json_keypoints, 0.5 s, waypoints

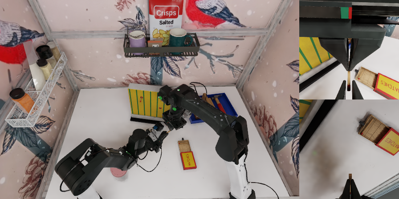R 320 -44 148, -5 7 -100, -82 -57 0, 3. L 299 -14 136, 56 -79 -25, -82 -57 1, 11. Camera -121 64 888, 65 0 -76, -2 -100 -1
{"right": {"points": [326.5, -52.7, 267.7, 329.8, -37.9, 148.1, 310.8, -50.9, 148.2]}, "left": {"points": [232.3, 81.2, 165.8, 286.2, -23.0, 136.2, 311.6, -5.2, 136.1]}}

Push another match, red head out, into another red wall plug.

{"right": {"points": [326.6, -52.5, 267.7, 328.5, -38.7, 148.1, 312.1, -50.1, 148.2]}, "left": {"points": [233.9, 79.6, 165.8, 291.6, -21.7, 135.7, 308.1, -10.3, 135.7]}}
